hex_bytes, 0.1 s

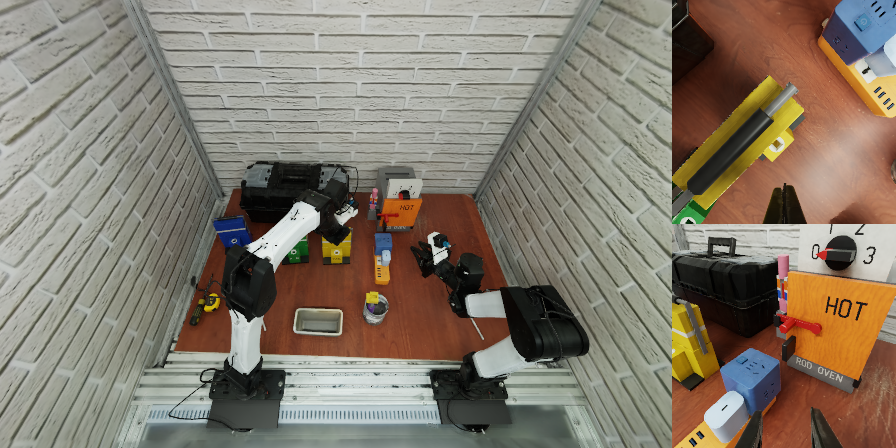R 272 740 489, -53 15 84, 84 -1 54, 29. L 9 718 510, 24 94 25, 73 -1 -69, 0. Camera 885, 1 78 62, 100 -1 0

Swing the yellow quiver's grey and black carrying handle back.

800800800800800800ACF800800800800800800FFF
